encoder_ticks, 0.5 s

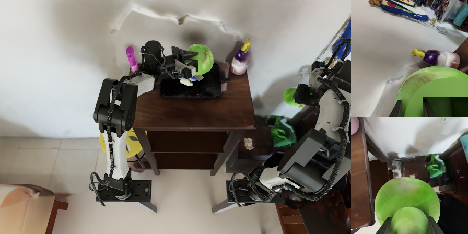R joints -35 83 70 -47 -13 -21, 317 -422 173, 54 -9 -84, -18 -98 0, 39. L joints -16 119 77 37 55 76, 482 -29 209, 33 -94 -5, -31 -6 -95, 22. Camera -124 32 844, 46 2 -89, 1 -100 -2
1653,2988,2840,1518,1898,1813,39,1867,3401,2921,2474,2675,2910,22

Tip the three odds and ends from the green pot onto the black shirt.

1653,2988,2840,1518,1898,1813,0,1843,3241,2858,2206,2594,2755,0
